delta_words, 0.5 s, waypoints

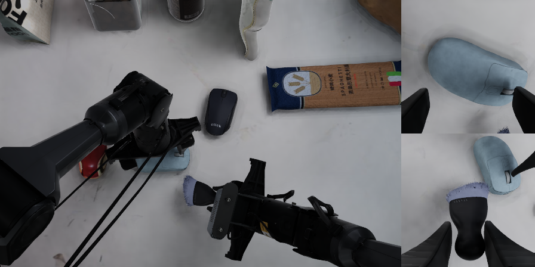R 31 913 174, -58 73 35, 26 -24 94, 28. L -78 934 260, 1 99 -10, 93 3 37, 78. Camera 987, 0 95 31, 100 0 0

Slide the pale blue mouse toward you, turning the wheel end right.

R down 1 near 1 tipaway 0 close 28 L right 1 up 6 away 4 tipnear 5 ccw 65 tipright 8 open 1
